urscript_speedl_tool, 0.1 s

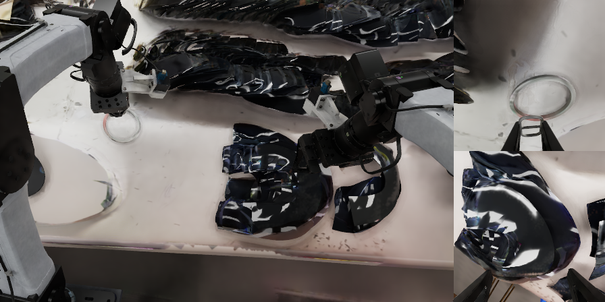R 177 635 262, -33 94 -2, 90 32 28, 81. L -220 670 399, -7 100 3, 17 4 -98, 23. Camera 723, 1 91 41, 100 -2 0

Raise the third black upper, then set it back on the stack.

speedl(in_tool([-0.001, -0.009, 0.025, 0.01, 0.02, 0.03]), a=5) # right
rq_move(34) # right
speedl(in_tool([-0.004, -0.003, 0.031, 0.00, 0.00, 0.00]), a=5) # left
rq_move(200) # left
